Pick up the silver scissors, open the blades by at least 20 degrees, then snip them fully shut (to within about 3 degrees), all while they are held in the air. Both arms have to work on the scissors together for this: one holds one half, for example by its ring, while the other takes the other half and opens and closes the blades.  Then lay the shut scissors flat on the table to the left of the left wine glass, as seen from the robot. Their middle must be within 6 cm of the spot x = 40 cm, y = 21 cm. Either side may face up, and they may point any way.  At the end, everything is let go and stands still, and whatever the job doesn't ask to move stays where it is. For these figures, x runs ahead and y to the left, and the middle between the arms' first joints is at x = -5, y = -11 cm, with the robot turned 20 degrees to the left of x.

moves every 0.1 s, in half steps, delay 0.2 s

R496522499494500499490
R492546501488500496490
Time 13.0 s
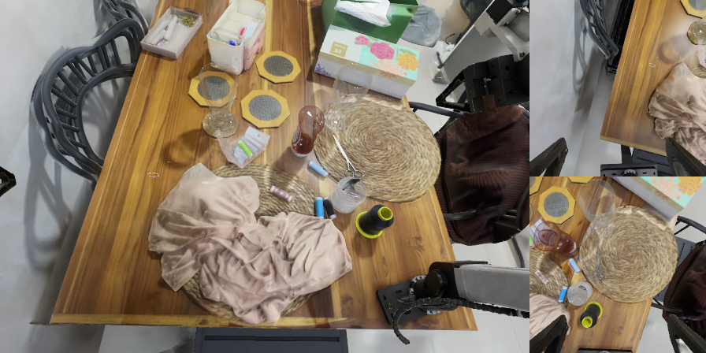C562 R587577331485588545595501530093 L421577282491589545597498523093

R486572500483500495477
R484584500479502493482
R485582504481504493490
R485584506481506493481
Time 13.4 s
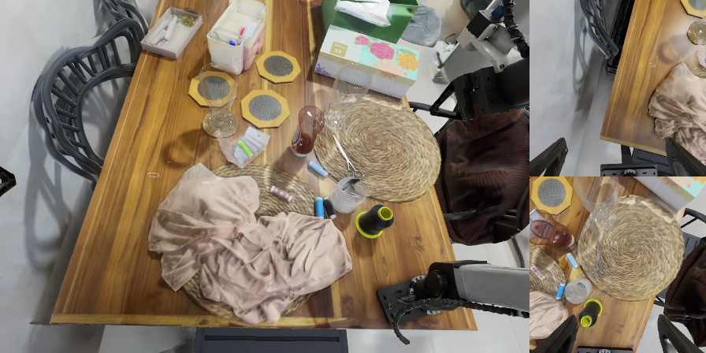C562 R586585331487591539595501531071 L421577282491589545597498523093

R485584506481506493481
R485582504483506493491
R485582504483506493483
R485584504481506493483
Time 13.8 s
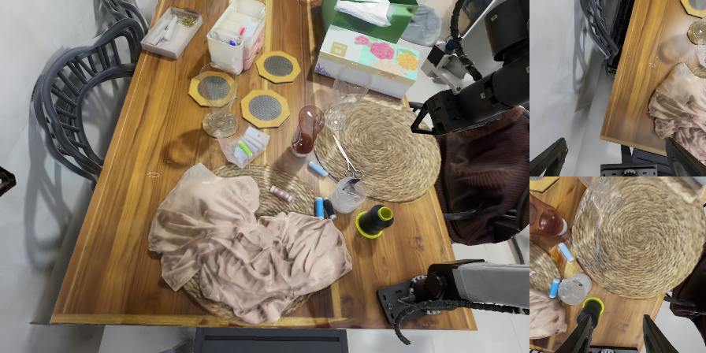C562 R583599331490596528595501531048 L421577282491589545597498523093

R485580504481504493491
R486584502481504493488
R484586500483504493488
R484578498485504494494
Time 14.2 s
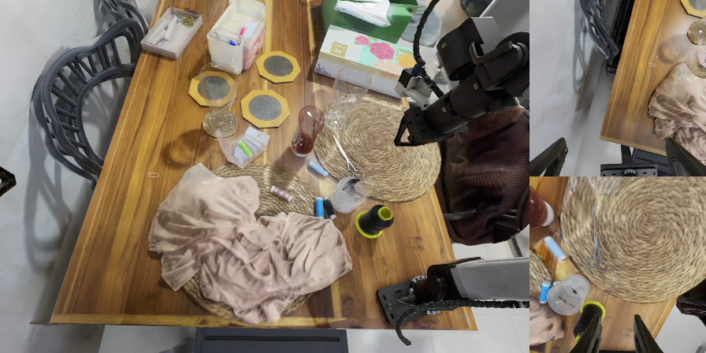C562 R581612331494598517595501530029 L421577282491589545597498523093

R482578499485504494494
R484574500486504496494
R484570498486504496500
R491550495490504496500
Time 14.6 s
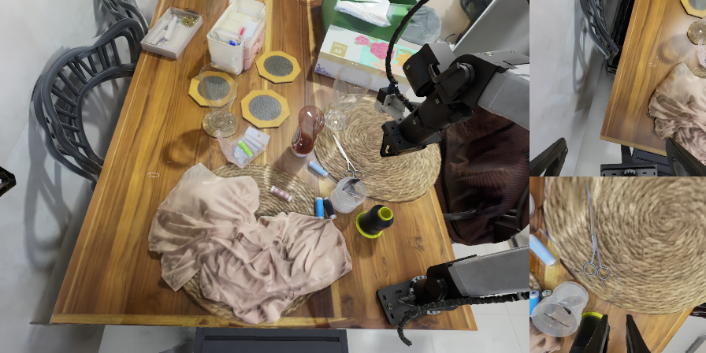C562 R578625332497599510595500530017 L421577282491589545597498523093

R490540496492504497500
R491534495492504497500
R491536493490504496500
R494536487490502496500
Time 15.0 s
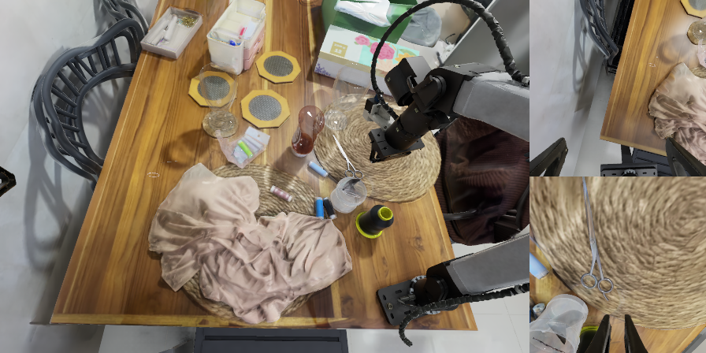C562 R576633333497600507596501529015 L421577282491589545597498523093

R496530487490502496500
R498526488490502496500
R496526487490502496500
R496526485490502496500
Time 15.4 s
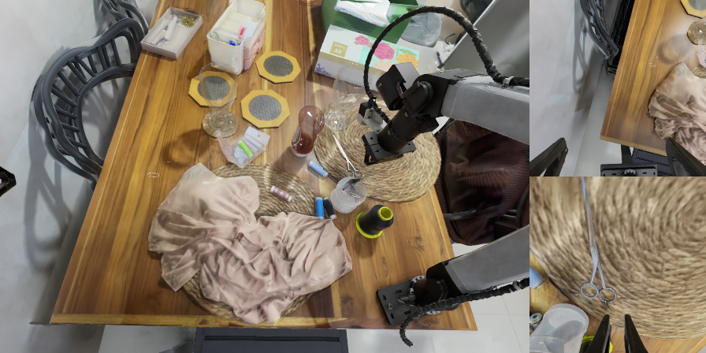C562 R575637333498600505596501529015 L421577282491589545597498523093

R496524485490502496500
R499520484492502497500
R500514484492502497500
R502510484492502497500
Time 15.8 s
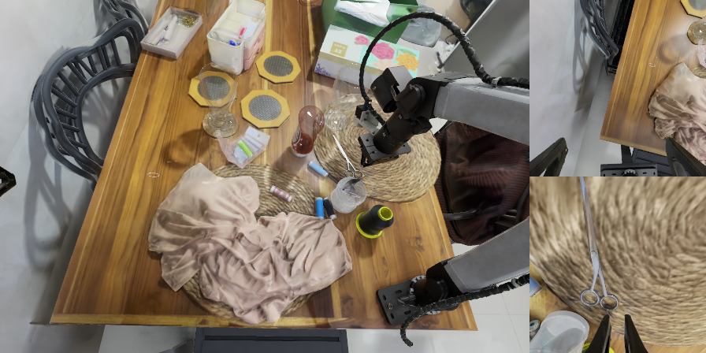C562 R574640334498600504596501529015 L421577282491589545597498523093

R502508484492500497500
R502508484492500497500
R502508484492500497500
R502508484492500497500
R504506484492502497500
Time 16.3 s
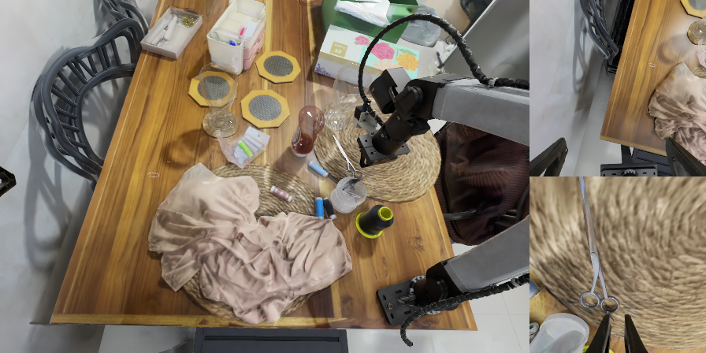C562 R574640333498600504596501529015 L421577282491589545597498523093

R504504486494502497500
R503502492
R501500496
hold
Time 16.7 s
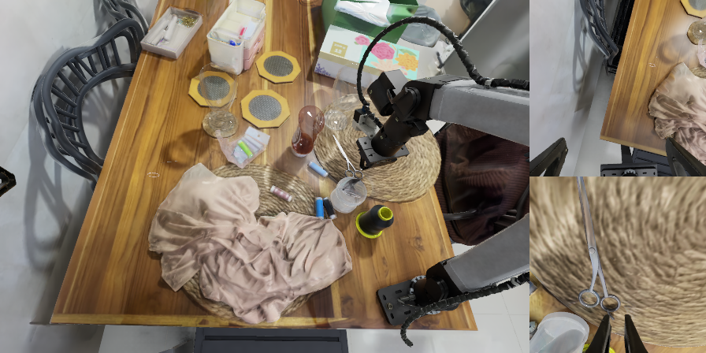C562 R574641332499600501596500528015 L421577282491589545597498523093

hold
hold
hold
R502506500
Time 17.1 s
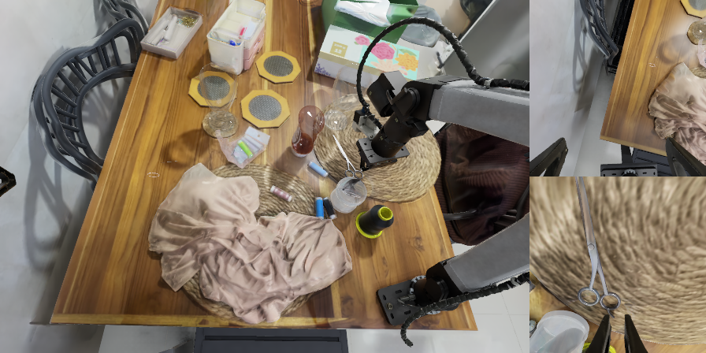C562 R574641331500600500596500528015 L421577282491589545597498523093

R504510501
R504516499
R504518503
R505520505504498501500
R505516509
R502510510
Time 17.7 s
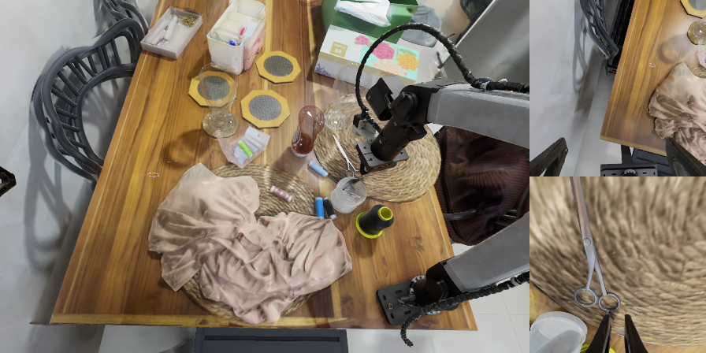C562 R574644330500600498596500528015 L421577282491589545597498523093

R502504512
R502502510
R503500509
R503500509
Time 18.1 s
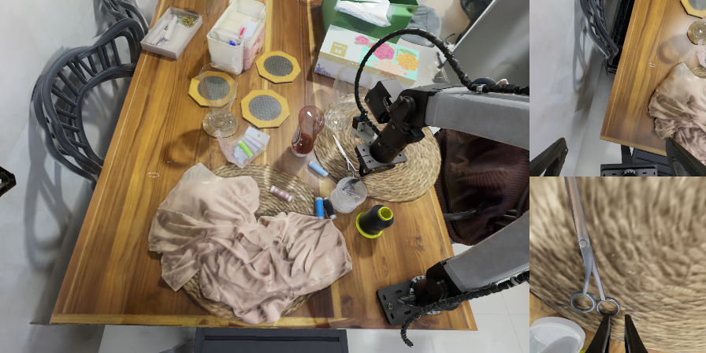C562 R575645330501600499596500528015 L421577282491589545597498523093

R501500506
R501500504
hold
hold
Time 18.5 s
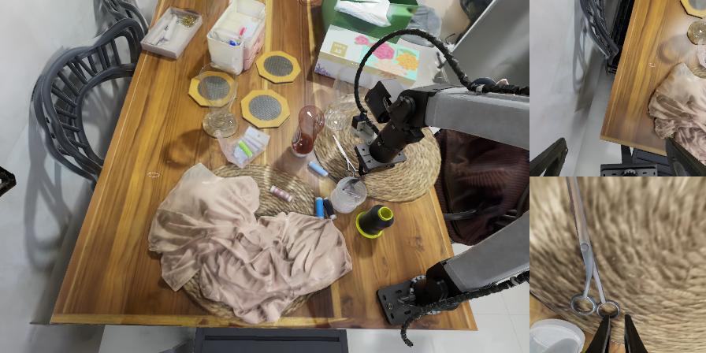C562 R574645330500600500596500529015 L421577282491589545597498523093

hold
hold
hold
R500500500
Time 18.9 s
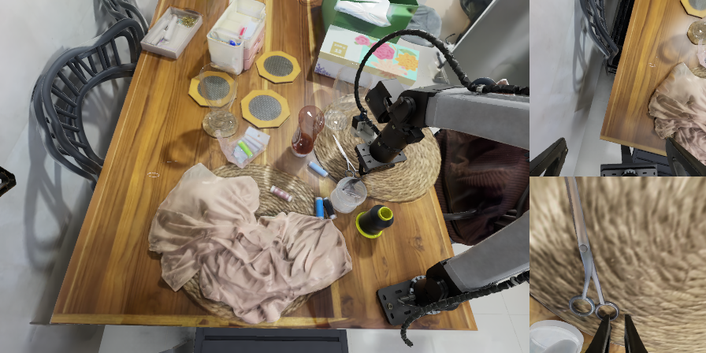C562 R575645331500600500596500529015 L421577282491589545597498523093

R502504500
R502506500
R500508502
R500510502
R500512502
R500514500
R500516500
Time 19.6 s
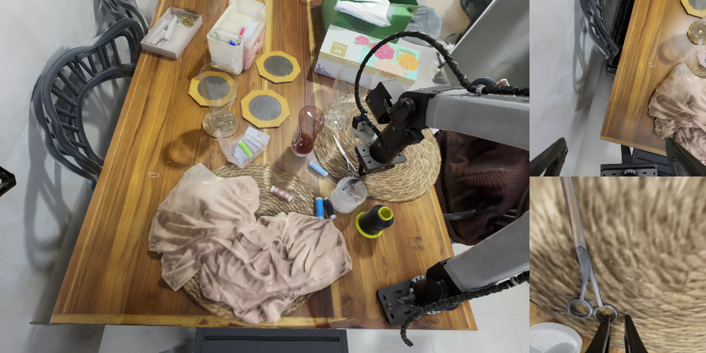C562 R575646331500600501596500529015 L421577282491589545597498523093

R500512500
R500510500
R498508500
R500506500
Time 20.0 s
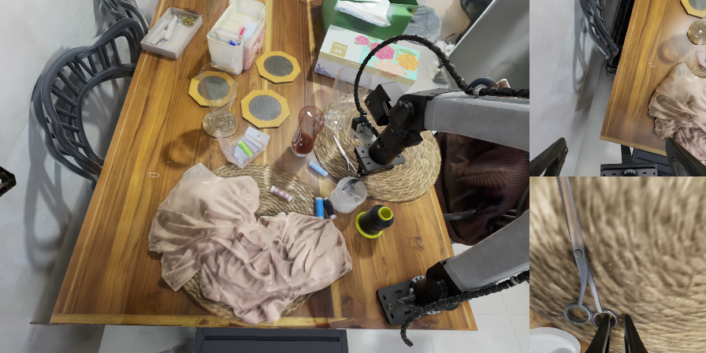C562 R575647331500600501596500529015 L421577282491589545597498523093

R500506500
R500506498
R500506500
R500504500
R500504500
R500504500
R500504500
R500504500
hold
R500504500
hold
R500504500
R500504500500500500485 L508502501504504499500
R500504500498500500485 L518504501507510495500
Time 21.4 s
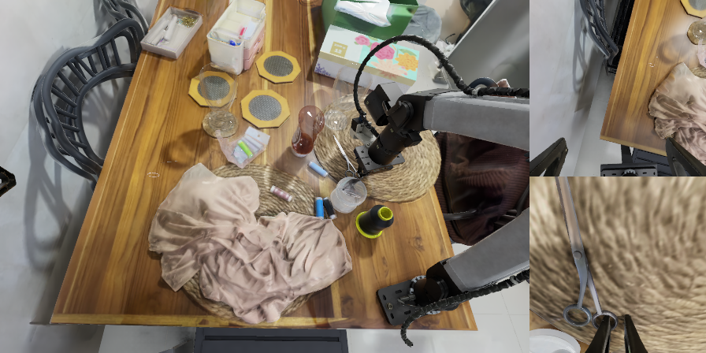C562 R575648331500600501596500529015 L421577282491589545597498523093

R500504498498500500493 L534506503515518492493
R500504498498500500494 L547502507524526490493
R498496502502500500494 L555498511530532489491
R497486506506500503494 L556496517532534489494
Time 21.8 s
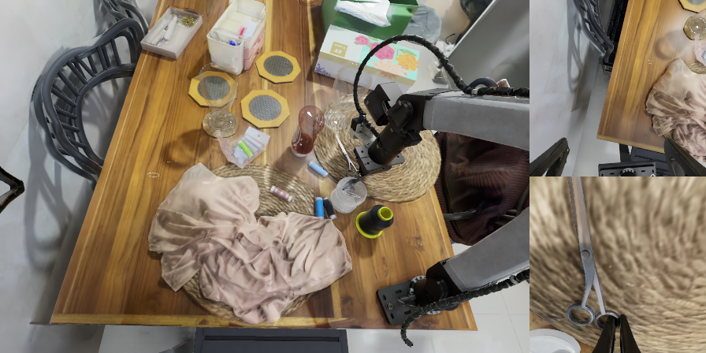C562 R575648331500600501596500529007 L423580281495589545598495520088

R496470510512500504494 L555496521534536487492
R496456514517500507494 L555496523534536487495
R495436507523496510494 L557494521534536487493
R496420499528492515494 L557490521536536487495
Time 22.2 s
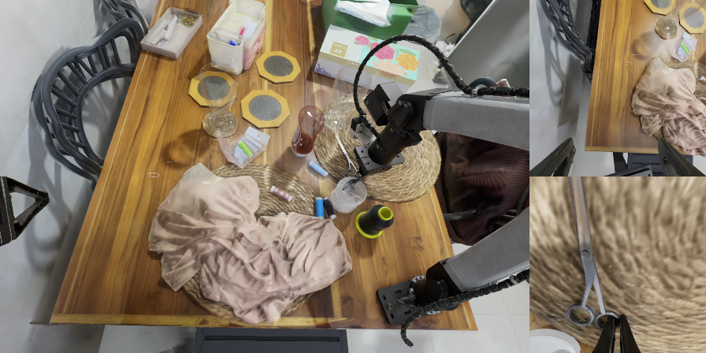C562 R575648331500600501596500529007 L432583281508584554599487505078

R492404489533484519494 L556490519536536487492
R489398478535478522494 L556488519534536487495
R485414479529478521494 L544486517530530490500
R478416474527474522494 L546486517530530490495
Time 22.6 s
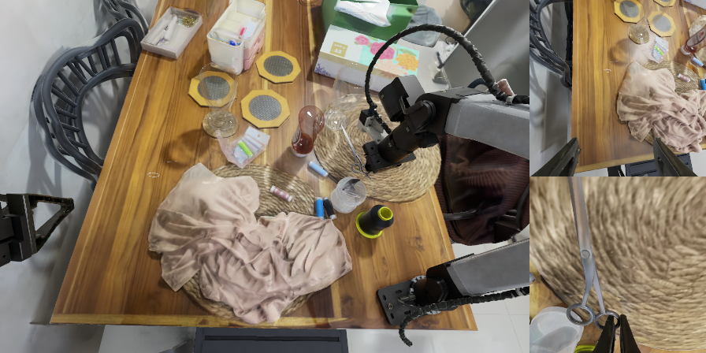C562 R575638330495599513594500533007 L439585282522576562597481489069

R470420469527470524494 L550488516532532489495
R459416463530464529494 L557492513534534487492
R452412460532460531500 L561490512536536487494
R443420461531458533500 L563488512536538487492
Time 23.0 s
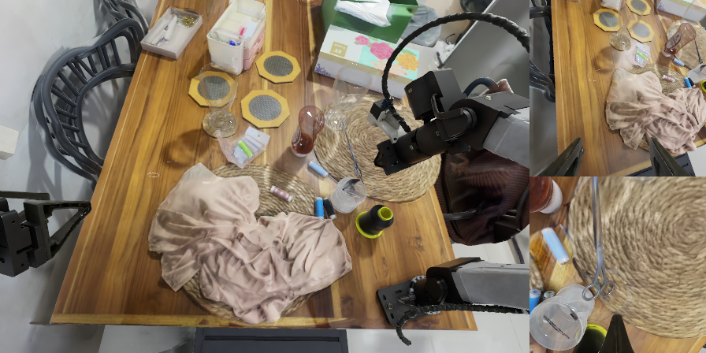C562 R574627327484595526590503544000 L445586283533568565594477476062

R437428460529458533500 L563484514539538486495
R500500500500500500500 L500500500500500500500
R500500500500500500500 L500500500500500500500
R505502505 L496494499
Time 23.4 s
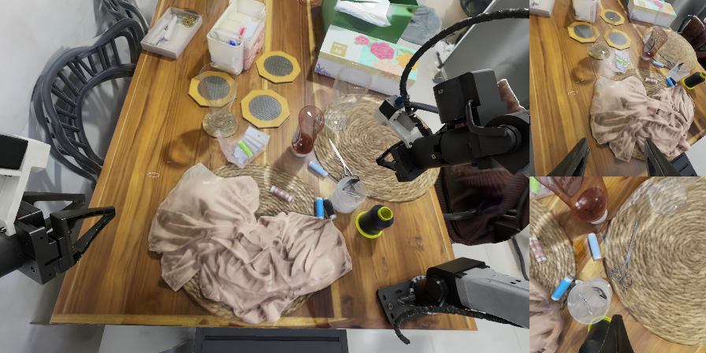C562 R569617322469589534581506558000 L453589283547559566588475460053

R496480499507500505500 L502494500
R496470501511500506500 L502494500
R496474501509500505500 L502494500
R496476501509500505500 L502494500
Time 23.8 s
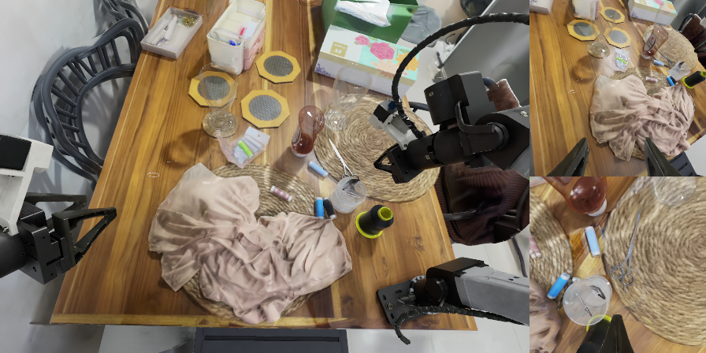C562 R569621322472591530581507558000 L453589283546560566589474461053

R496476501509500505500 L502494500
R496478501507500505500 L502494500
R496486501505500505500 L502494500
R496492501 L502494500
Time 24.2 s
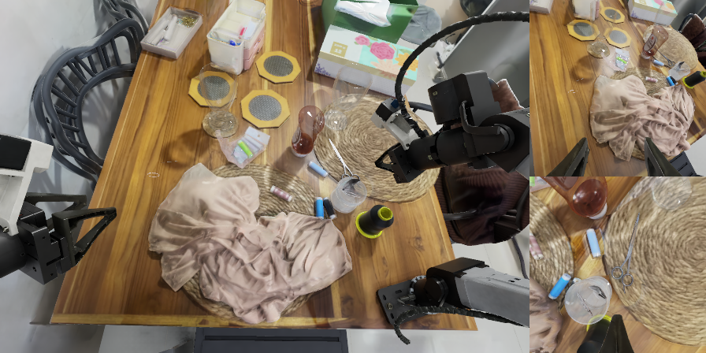C562 R569619322471590532581506558000 L453589283546560566589475461053

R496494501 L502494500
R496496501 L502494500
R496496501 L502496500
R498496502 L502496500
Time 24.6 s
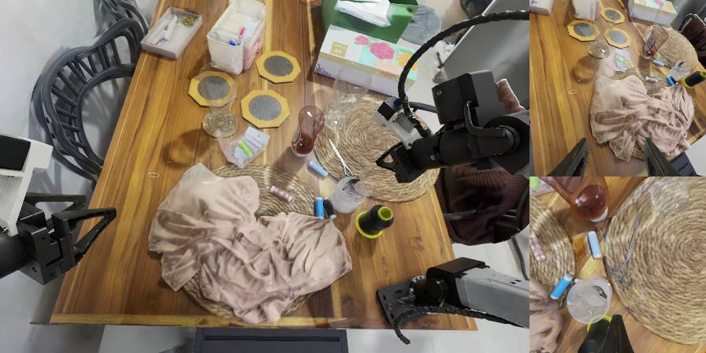C562 R569618322470590533581506558000 L453589283546560566589475461053

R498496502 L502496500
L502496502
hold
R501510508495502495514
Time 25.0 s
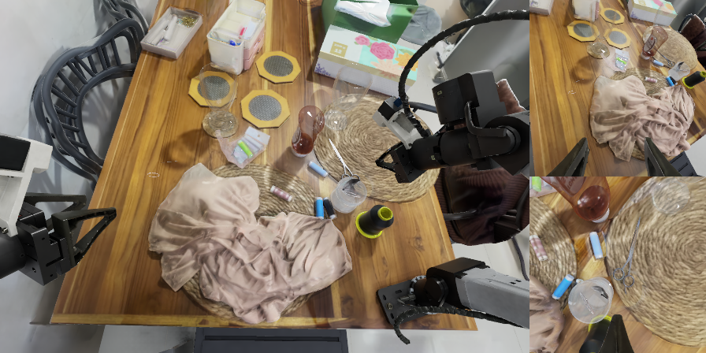C562 R569618322469589533581506558000 L453589283546559566589475461053

R502520512489502490506
R507542521481504481505
R512560524472506473500
R516570525467506466506
R517572523465506464500
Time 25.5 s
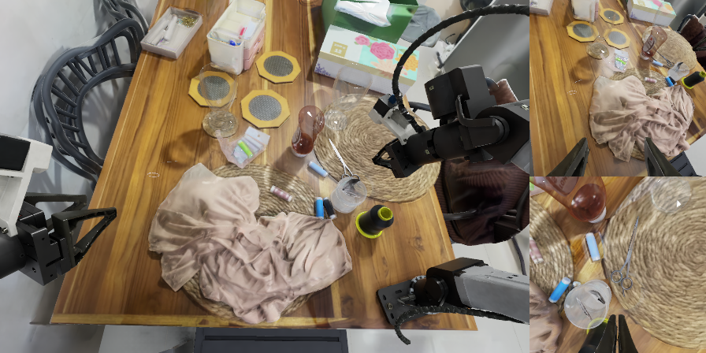C562 R569620325472592529582507557005 L453589283546559566588475461053

R518570515469504467505
R517564505474504472500
R517556497478502474500
R513544494483502479500
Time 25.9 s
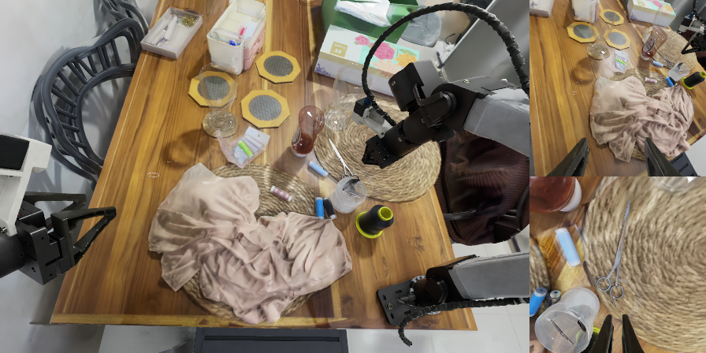C562 R569631330485598514584505554012 L453588283546559566589475461053

R511538494487500482500
R510534489488500484500
R508532489490500486500
R507532491490500488500
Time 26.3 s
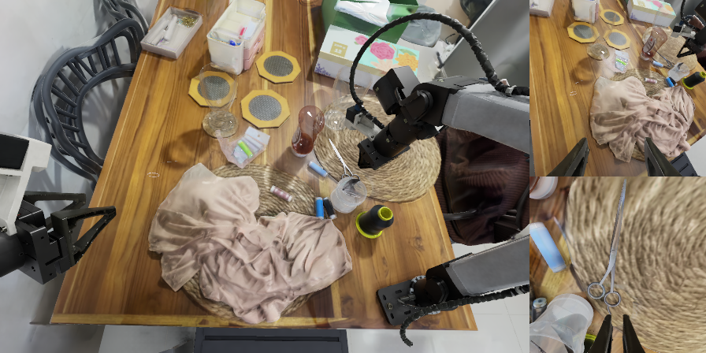C562 R570637331492599508585503553012 L453588283546559566589475461053

R507532493490500488500
R507532491490498488500
R507530491492498489500
R507522493493498491500
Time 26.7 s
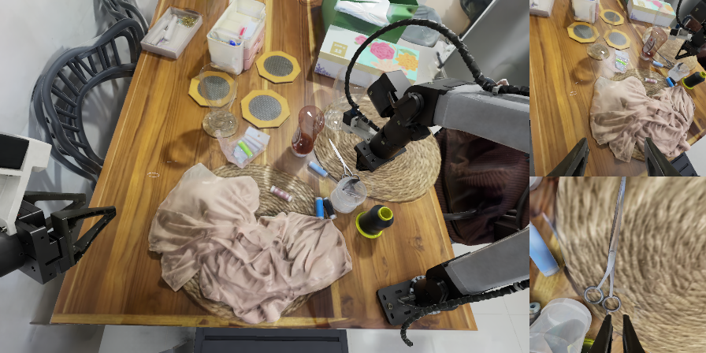C562 R570640331494600505585503552012 L453588283546559566589475461053

R507518491493498491500
R508516489493498491500
R508516489493498491500
R508516489493498491500
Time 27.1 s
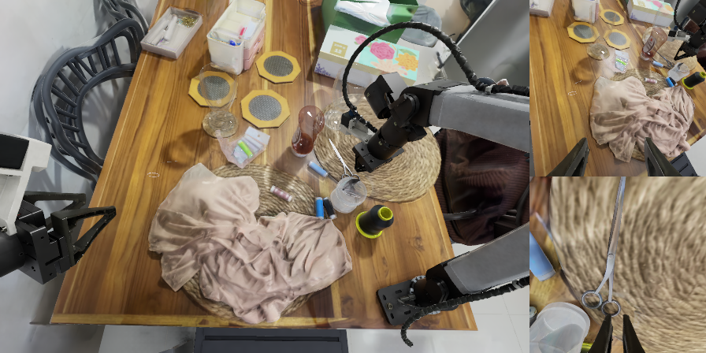C562 R570641331494600504585503552012 L453588283546559566589475461053

R508516489493498491500
R507514491493498493500
R505508491495500495500
R505502493
R503500494
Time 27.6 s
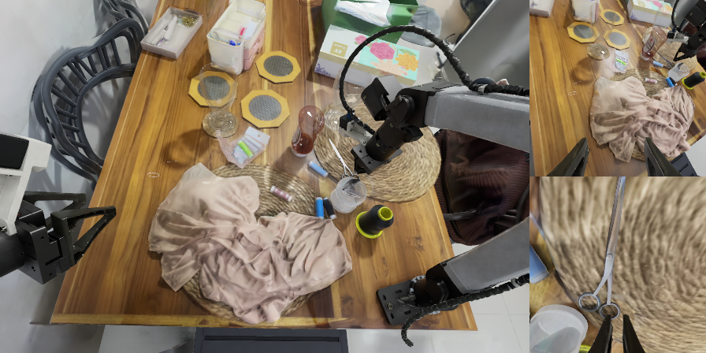C562 R570643330497600502585501553012 L453588283546559566589475461053

R501500494
hold
hold
hold
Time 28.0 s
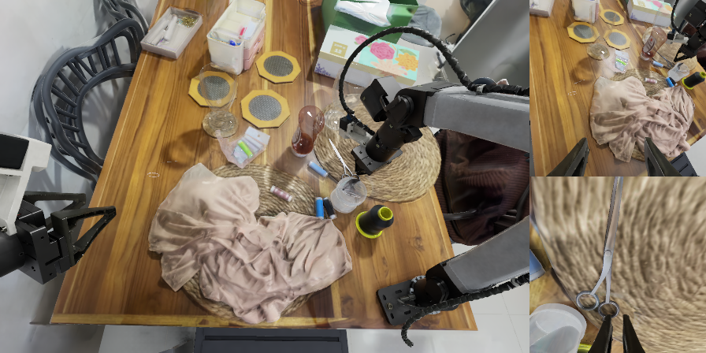C562 R571643330498600501585501553012 L453588283546559566589475461053

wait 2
R501504496
R503508492500500498500
R506512489
R506514487499498496500
R505512493
R502506498
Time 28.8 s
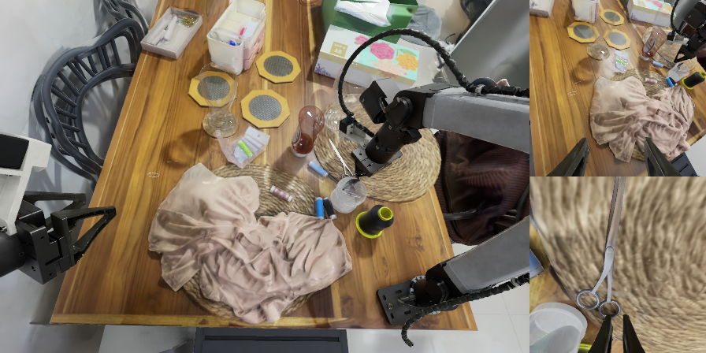C562 R571644328499600500585501553012 L453588283546559566589475461053

R502506498
R502506498
R502506498
R502506498
R502504498
